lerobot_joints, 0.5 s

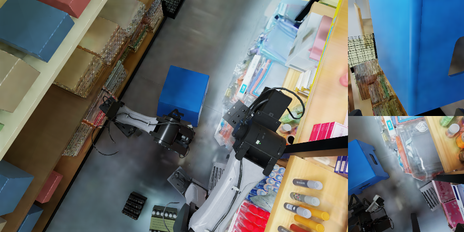R joints 15 78 99 -85 7 13, 275 -176 783, 45 0 -89, 0 -100 0, 92. L joints -71 154 55 -12 -59 -23, 213 76 314, 75 46 -48, -42 -22 -88, 91. Camera 30 -104 1359, 17 17 -97, 71 -71 0
{"right_j1.pos": 14.9, "right_j2.pos": 77.7, "right_j3.pos": 98.9, "right_j4.pos": -84.7, "right_j5.pos": 7.3, "right_j6.pos": 13.4, "right_grip.pos": 100, "left_j1.pos": -70.5, "left_j2.pos": 153.9, "left_j3.pos": 54.7, "left_j4.pos": -11.8, "left_j5.pos": -58.7, "left_j6.pos": -23.2, "left_grip.pos": 99}

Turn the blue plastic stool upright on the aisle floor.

{"done": true}
